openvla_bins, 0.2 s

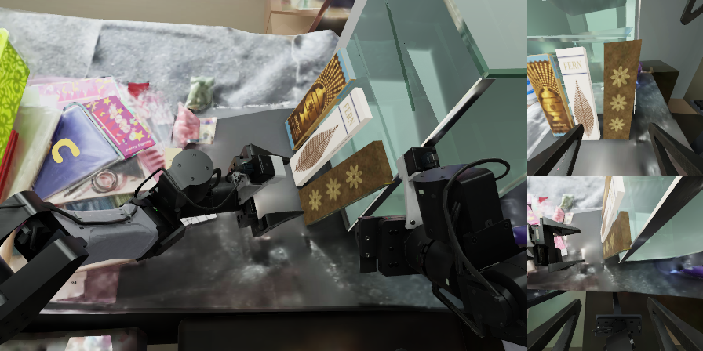R 174 73 631, -13 -11 99, 99 -4 13, 91. L 41 19 775, 94 -10 32, 21 92 -33, 89. Camera 830, 15 -45 -88

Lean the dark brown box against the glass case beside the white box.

done
